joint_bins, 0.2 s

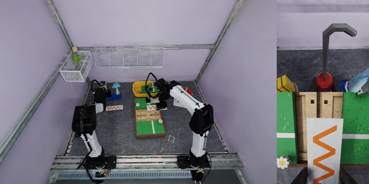R joints 27 113 105 -75 -13 -67, 343 -86 143, 0 26 -96, 100 6 2, 45. L joints 3 109 57 36 5 2, 537 322 140, 96 -2 -28, -2 -100 0, 20. Camera -118 54 877, 64 0 -77, -1 -100 -1

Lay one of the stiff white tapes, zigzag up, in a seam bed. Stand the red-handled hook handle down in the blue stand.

128 129 129 127 127 128 93 128 128 127 129 128 128 24
